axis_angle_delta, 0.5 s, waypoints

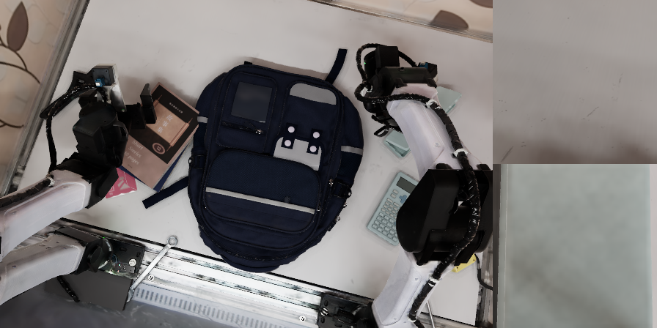R 456 -321 46, 14 -70 -70, -43 -68 60, 70. L 358 325 96, 86 26 -44, 26 -96 -6, 93. Camera 154 1 749, 16 4 -99, 24 -97 0

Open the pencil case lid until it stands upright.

right position: -0.7 0.4 2.9; rotation: 0.95 -0.27 -0.17 12.6
left position: 0.0 0.0 0.0
